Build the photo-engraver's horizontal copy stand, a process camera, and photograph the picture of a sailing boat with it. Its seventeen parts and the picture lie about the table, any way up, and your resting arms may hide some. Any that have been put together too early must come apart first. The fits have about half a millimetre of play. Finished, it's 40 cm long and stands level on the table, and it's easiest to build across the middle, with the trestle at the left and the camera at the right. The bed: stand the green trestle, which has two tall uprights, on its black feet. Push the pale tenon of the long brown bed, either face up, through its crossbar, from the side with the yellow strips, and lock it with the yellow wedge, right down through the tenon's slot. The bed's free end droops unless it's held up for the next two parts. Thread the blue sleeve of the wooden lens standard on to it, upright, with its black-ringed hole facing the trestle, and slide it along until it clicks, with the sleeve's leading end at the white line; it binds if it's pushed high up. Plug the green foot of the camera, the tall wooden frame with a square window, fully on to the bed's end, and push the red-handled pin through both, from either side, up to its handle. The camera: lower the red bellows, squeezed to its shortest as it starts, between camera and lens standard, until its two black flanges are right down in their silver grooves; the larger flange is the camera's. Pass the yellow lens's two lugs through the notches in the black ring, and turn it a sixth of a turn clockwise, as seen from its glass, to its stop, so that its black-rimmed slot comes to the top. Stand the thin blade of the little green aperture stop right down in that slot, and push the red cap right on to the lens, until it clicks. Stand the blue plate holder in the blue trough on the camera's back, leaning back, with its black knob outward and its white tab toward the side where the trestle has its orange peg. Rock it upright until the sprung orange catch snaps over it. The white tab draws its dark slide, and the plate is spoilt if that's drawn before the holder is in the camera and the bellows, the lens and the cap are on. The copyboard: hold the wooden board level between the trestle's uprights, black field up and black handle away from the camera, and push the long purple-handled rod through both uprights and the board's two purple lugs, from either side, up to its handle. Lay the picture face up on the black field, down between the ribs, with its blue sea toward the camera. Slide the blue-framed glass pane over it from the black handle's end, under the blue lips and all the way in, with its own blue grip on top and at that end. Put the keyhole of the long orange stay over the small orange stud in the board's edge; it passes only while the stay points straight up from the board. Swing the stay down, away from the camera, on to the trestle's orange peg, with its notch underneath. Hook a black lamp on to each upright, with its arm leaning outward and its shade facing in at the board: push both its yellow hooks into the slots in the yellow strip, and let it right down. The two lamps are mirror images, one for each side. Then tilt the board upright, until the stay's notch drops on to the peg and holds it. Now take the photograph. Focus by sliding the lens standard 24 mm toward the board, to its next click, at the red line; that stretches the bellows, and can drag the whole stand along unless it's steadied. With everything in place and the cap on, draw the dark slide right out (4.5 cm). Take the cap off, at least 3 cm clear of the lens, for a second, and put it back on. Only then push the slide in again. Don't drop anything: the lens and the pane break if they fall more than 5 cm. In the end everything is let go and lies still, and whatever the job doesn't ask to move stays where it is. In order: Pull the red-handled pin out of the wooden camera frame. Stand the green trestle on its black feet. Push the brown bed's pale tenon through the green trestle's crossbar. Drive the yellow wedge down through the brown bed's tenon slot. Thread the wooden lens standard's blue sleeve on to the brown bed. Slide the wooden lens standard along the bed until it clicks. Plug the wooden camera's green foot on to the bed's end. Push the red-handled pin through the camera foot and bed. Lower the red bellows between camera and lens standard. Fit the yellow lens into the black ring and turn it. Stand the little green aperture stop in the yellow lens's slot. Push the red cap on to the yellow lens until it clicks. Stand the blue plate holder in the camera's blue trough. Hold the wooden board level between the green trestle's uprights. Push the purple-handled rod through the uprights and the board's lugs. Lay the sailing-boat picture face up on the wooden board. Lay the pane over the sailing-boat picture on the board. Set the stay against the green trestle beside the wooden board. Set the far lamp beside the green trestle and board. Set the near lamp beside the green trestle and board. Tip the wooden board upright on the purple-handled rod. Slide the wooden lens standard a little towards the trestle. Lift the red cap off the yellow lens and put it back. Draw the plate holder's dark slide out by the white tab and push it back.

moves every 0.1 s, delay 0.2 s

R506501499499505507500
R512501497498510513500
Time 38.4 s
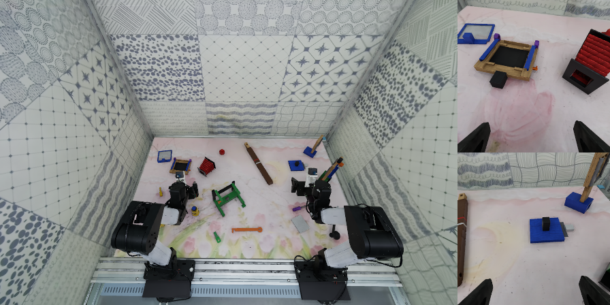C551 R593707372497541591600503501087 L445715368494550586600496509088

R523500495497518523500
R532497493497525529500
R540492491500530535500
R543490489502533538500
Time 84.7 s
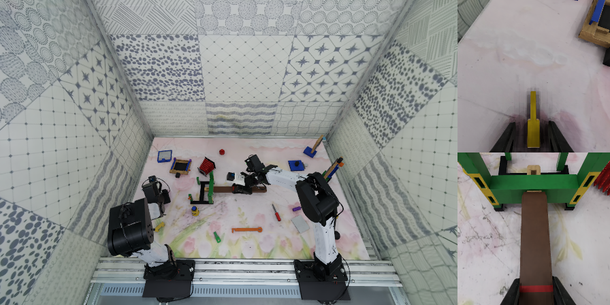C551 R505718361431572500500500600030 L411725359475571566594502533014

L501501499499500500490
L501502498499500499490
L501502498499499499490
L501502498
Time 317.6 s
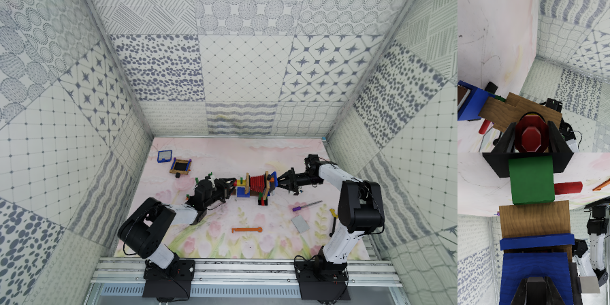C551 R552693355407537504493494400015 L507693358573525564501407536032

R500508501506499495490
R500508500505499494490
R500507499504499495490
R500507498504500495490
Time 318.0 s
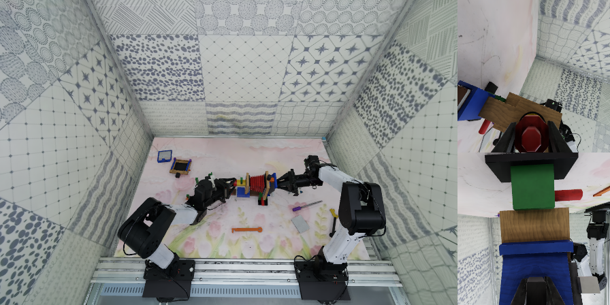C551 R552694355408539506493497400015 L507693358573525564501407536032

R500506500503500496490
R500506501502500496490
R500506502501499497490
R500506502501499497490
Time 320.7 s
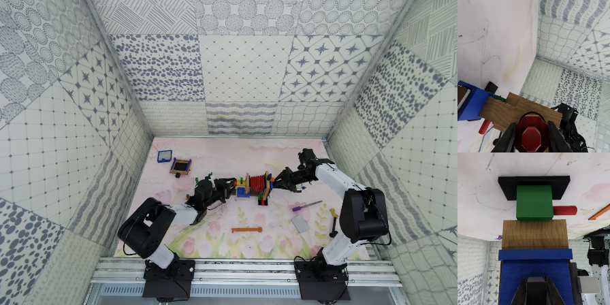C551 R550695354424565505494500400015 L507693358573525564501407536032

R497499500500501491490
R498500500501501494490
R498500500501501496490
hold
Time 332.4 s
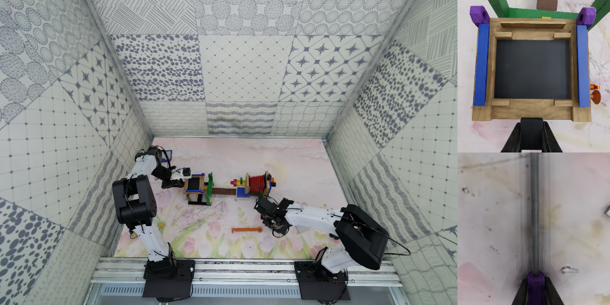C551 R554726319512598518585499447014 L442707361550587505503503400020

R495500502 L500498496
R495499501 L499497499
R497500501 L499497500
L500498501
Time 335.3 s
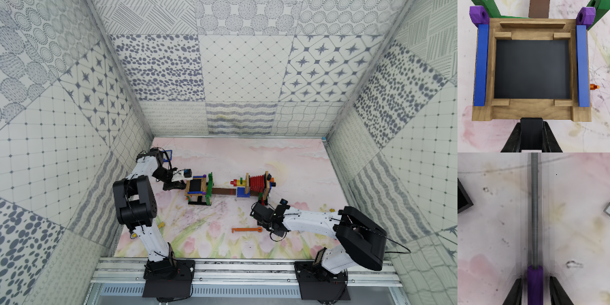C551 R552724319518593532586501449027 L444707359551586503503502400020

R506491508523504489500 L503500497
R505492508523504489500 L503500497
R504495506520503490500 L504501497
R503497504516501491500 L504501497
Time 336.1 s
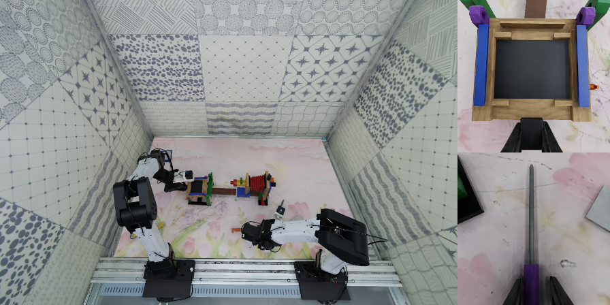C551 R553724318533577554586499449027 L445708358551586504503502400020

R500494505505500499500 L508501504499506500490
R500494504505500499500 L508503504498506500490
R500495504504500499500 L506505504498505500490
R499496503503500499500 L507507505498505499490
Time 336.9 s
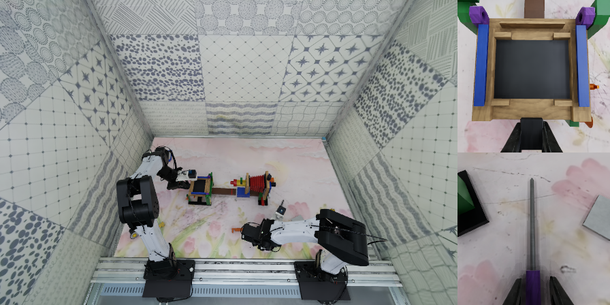C551 R554723320535573559586501448027 L449707359551586501496504400020

L501505502
L501505502
L501504501
L501503501
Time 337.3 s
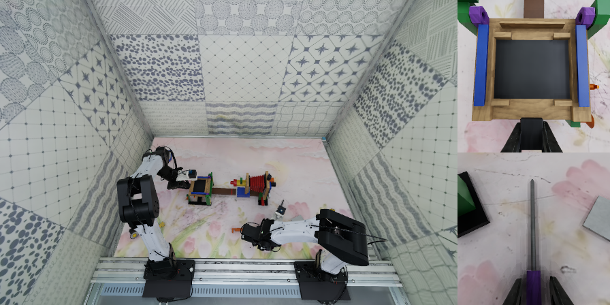C551 R553722320535573559586501448027 L449708360551586500495503400020

hold
hold
hold
hold
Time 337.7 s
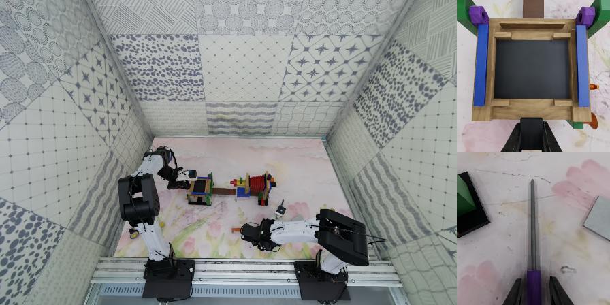C551 R553722320535573559586501448027 L449709360551586499495502400020

R498503499 L502500500
R496506499 L502499500
R495508498500500501500 L502499500
R495508498
R497506500 L501500500
R498505502
R500506503
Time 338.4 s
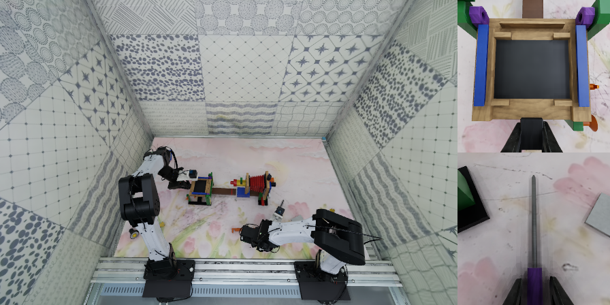C551 R553724319535573559586500449027 L449708360552586499494502400020

R503506503
R503506502
R505505501
R505505500
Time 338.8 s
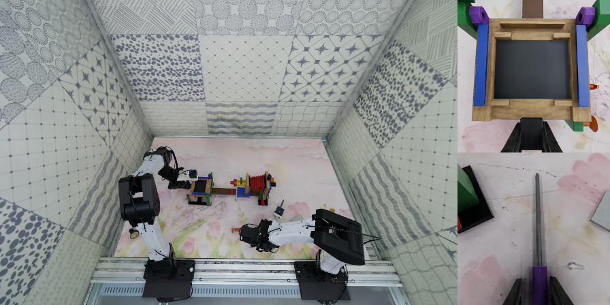C551 R551724320533573559586502449027 L449708360552586499494502400020

R505505500
R505505500
R506505500
R505504500
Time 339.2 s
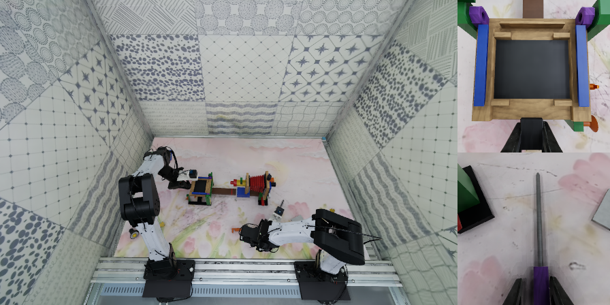C551 R552724320533573559586503449027 L449708360552586499494502400020

R503503500
hold
R500501500500500499473
R500500500499500499473
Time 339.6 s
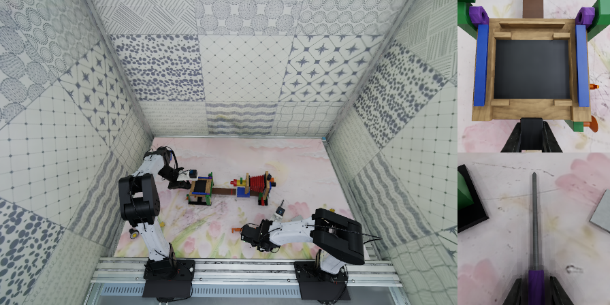C551 R553725320534573559586502449027 L450709360552586499494502400020

R500500500500500499487
R500500499499500500487
R500500499499501500487
hold
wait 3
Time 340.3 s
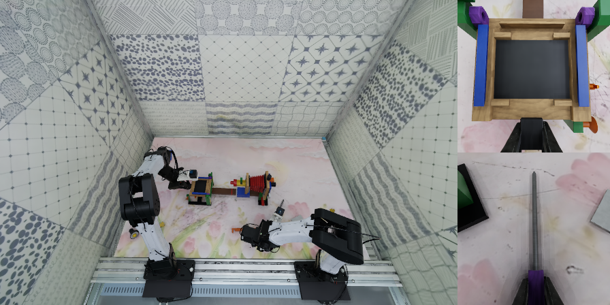C551 R553725320534573559586501449014 L450709360552586499495502400020

hold
R504490497498500498490
R507481495497500496490
R495469486495496498490
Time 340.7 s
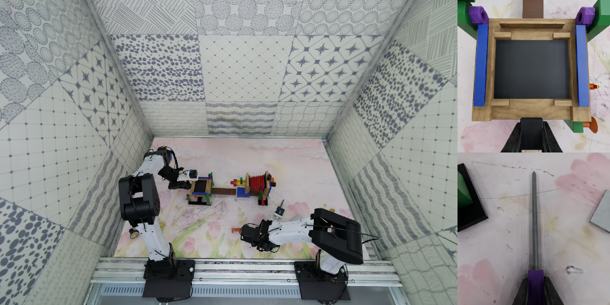C551 R553725320535573558586499449014 L450709360552586499495502400020

R480458478493492502490
R465453466490487506490
R460453456488484506490
R466454448487483505490
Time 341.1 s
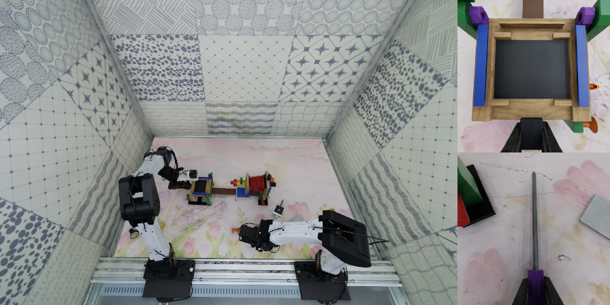C551 R547715315530578555589498455014 L450709360552586499495502400020

R472454444486483504490
R469453444488482509490
R463452446490482514490
R442469467499486522490
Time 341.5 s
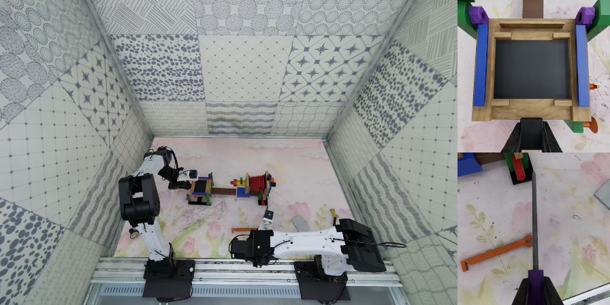C551 R532702299513586550597501474014 L450709360552586499495502400020

R423486488506490528490
R413501506511495531490
R406505515515498533490
R404500519518500536490
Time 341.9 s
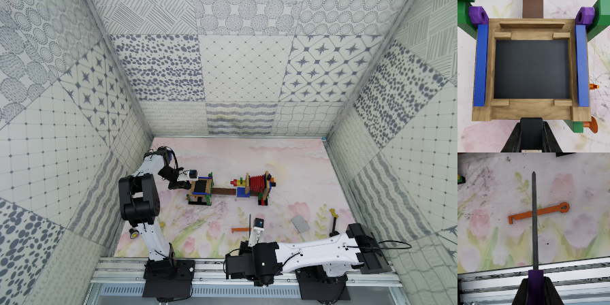C551 R515697291490587549597519486014 L450709360552586499495502400020

R405494521519502539490
R410490523520504540490
R415487524520506541490
R432488523517506535490
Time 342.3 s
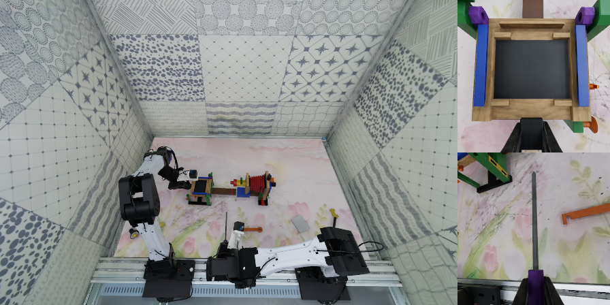C551 R491704295469574560589545491014 L450709360552586499495502400020

R447488522515506529490
R467488520511505521490
R481490518509504514490
R490488513506503510490
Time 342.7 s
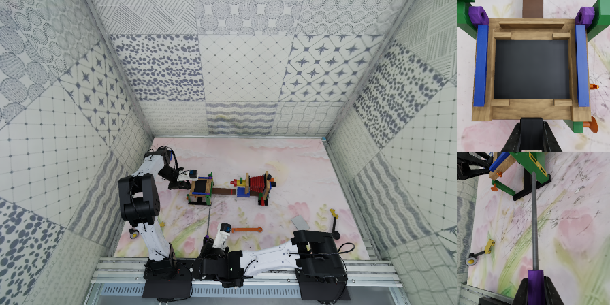C551 R475708301456558569576565494014 L450709360552586499495502400020

R494489508505502507490
R495490505505501506490
R496491503505501505490
R497491503504501504490
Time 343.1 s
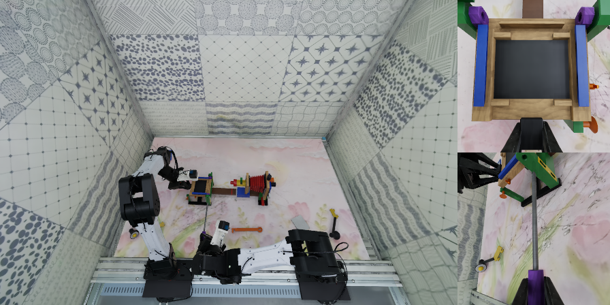C551 R473707303454554571572569494014 L450709360552586499495502400020

R497491503504502504490
R497493502503501504490
R498494501502501503490
R499496501
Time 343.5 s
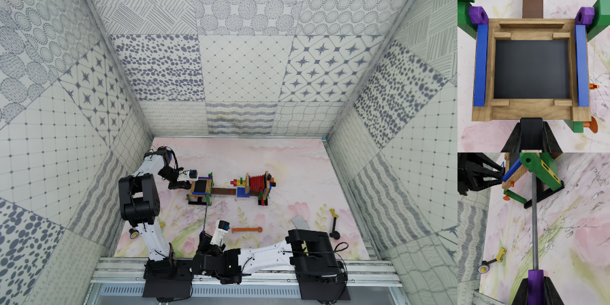C551 R473706304454551572571570495014 L450709360552586499495502400020

R499498500
hold
hold
hold
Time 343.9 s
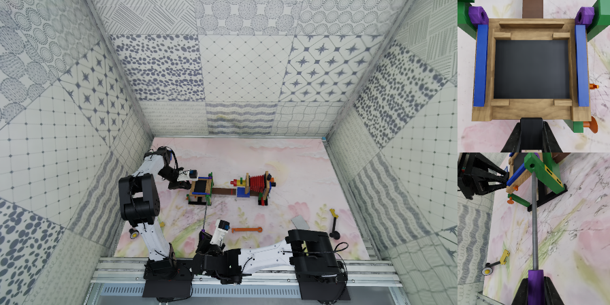C551 R472705305454550573570571496014 L450709360552586499495502400020

hold
R499499501
R499499502
R499499503
R498499503
R498499505
R498498506
R498498504
R497499501
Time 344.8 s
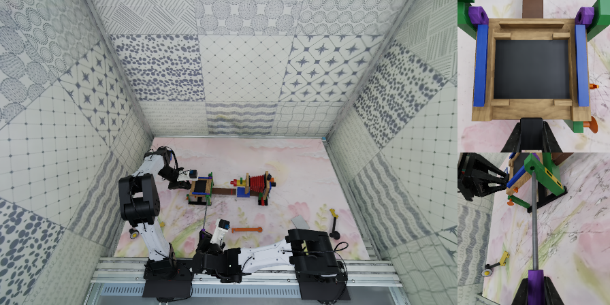C551 R473705306455550574570571496014 L450709360552586499495502400020

R497499499
R497499498
R497499498
R497499498
R497499498
R497499498
R498499499
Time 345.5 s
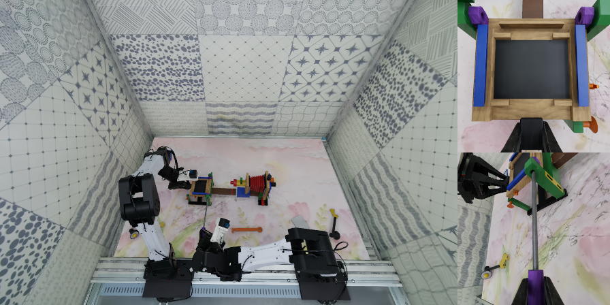C551 R473705307455550574570571496014 L450709360552586499495502400020

R498499499
hold
hold
R500498500
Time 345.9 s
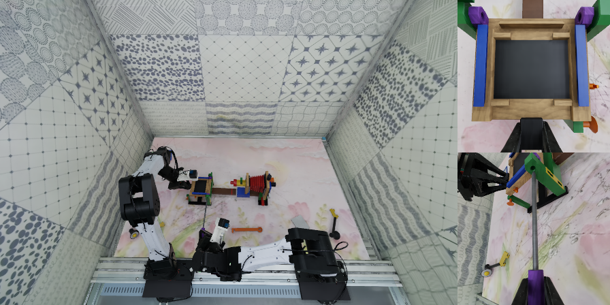C551 R472705306454550573570571496014 L450709360552586499495502400020

R500498501
R500498501
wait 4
R500498501
R501498502
R501498502
R501498503
R501498502
R501498503
R501498503
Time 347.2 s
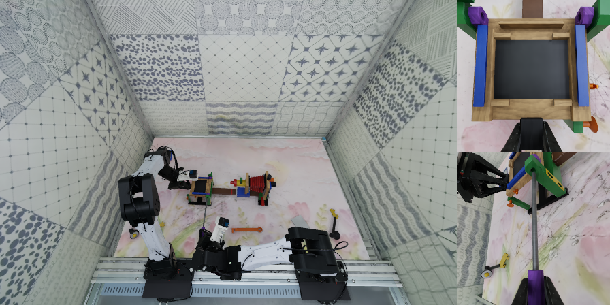C551 R472705307454550573570571496014 L450709360552586499495502400020

R501498503
R501498503
R501499502
hold
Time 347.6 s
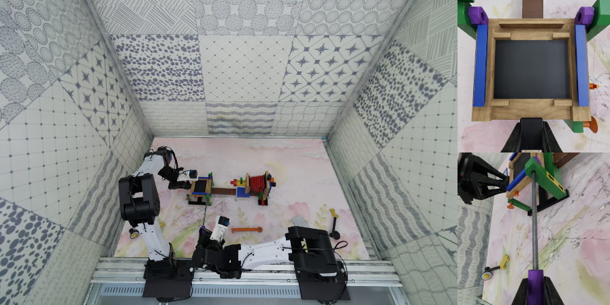C551 R472705308454550573570571496014 L450709360552586499495502400020

hold
hold
hold
hold
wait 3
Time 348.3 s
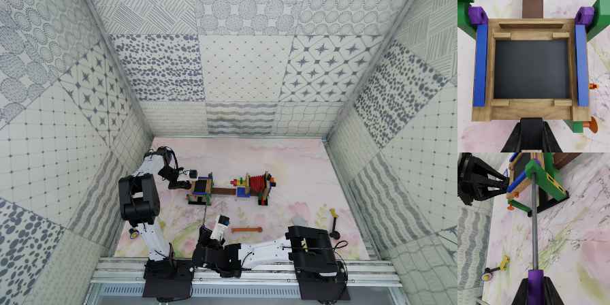C551 R472705309454550573570571496014 L450709360552586499495502400020

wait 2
R500500500
R500500502 L499500500
R500500503
R500500504
R500500505
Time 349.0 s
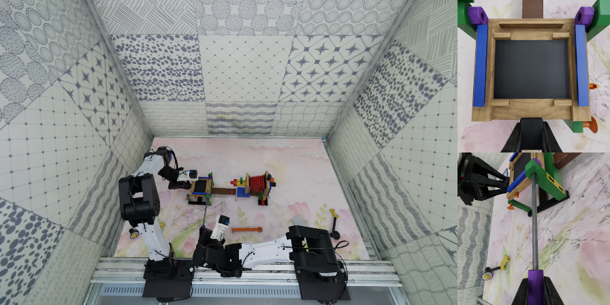C551 R473705309454550573570571496014 L450709360552586499495502400020

R500500504
R500500504
R500500504
R500500503
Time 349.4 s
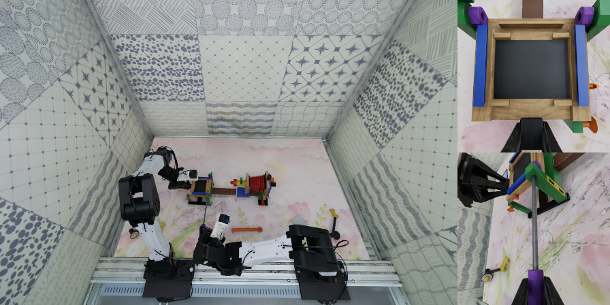C551 R473705310454550573570571496014 L450709360552586499495502400020

hold
hold
hold
L499500500
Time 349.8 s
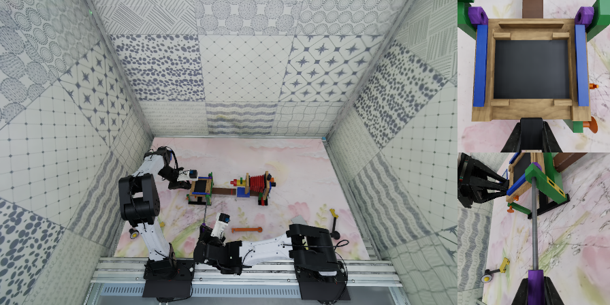C551 R473705311454550573570571496014 L450709360552586499495502400020

hold
hold
R499500502
R499500503
R500500504
R500499505
R500500505
R499500502
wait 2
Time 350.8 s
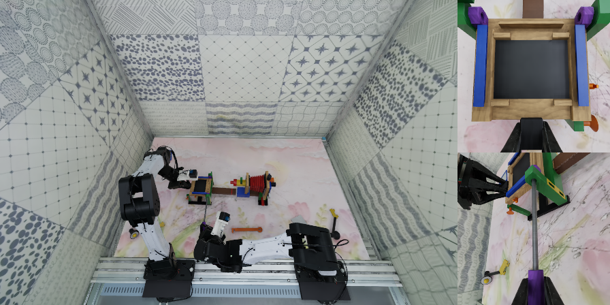C551 R473705312454550573570571496014 L449708360551586500494503400020

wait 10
R499500501501499500490
R499500502
R499501504
R500501505
R499501507
R499501509
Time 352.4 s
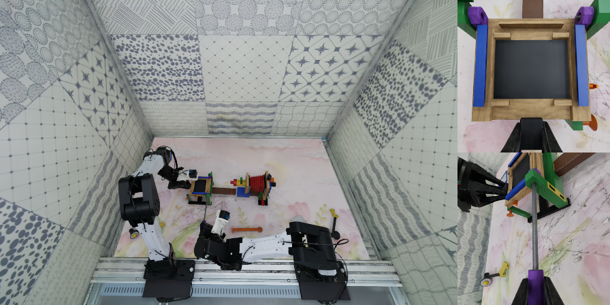C551 R473705314454550573570571496014 L449708360551586499495502400020

R499501511
R499501513501498500490
R499501515
R499501516
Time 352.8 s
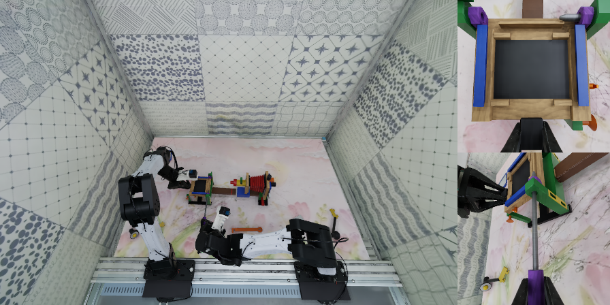C551 R473705319454550573570571495014 L449708360551586499495502400020

R499501516
R499501516
R499501516
R499501515
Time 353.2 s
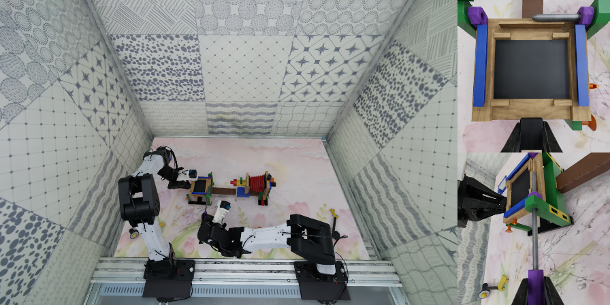C551 R474705325453551572571571496014 L449708360551586499495502400020

R498501512
R498501511
R498501511
R498501511
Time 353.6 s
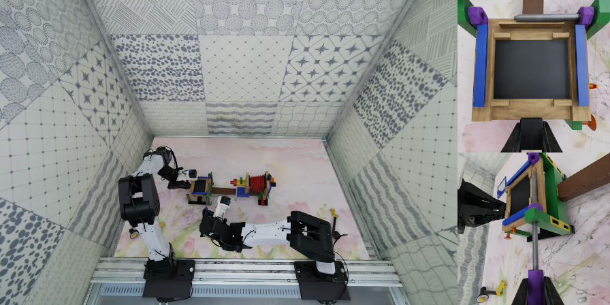C551 R474705328453551572571570497014 L449708360551586499495502400020

R498501510501502502490
R498501511501502502490
R499501513501503503490
R499501513501503503490
